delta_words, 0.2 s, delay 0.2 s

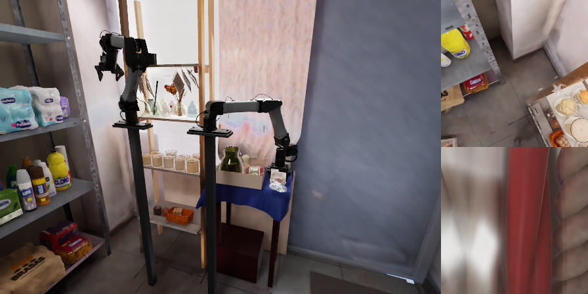R 347 584 1186, -2 100 0, 96 2 -29, 91. L -658 11 1339, -44 80 42, 69 0 72, 92. Camera 260, 0 31 95, 100 0 0

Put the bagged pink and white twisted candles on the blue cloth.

R right 5 down 9 near 3 tipnear 1 close 10 L right 0 tipaway 0
